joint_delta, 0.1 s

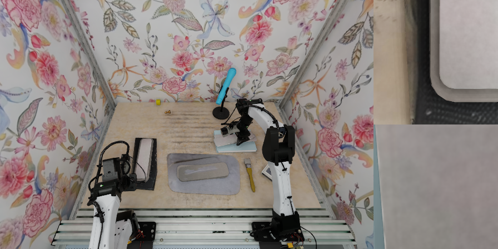R joints 9 140 125 -78 -12 -97, 450 -198 43, -9 19 -98, 96 27 -3, 78. L joints 14 41 30 -50 6 11, 187 330 93, 49 1 -87, 2 -100 0, 39. Camera -124 67 863, 64 1 -77, 0 -100 -1

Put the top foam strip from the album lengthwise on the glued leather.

R499495501504503500501 L500500500500500500499
